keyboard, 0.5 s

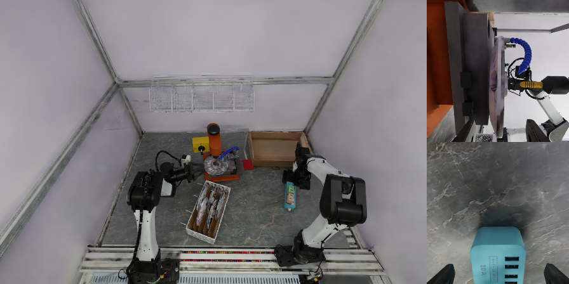R 399 843 435, 2 100 8, 95 1 -32, 82. L -74 784 501, 95 0 31, 0 -100 1, 45. Camera 882, -1 75 66, 100 2 0

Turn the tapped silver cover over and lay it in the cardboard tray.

R> r24 i1 l1 L> d10 w3 x3
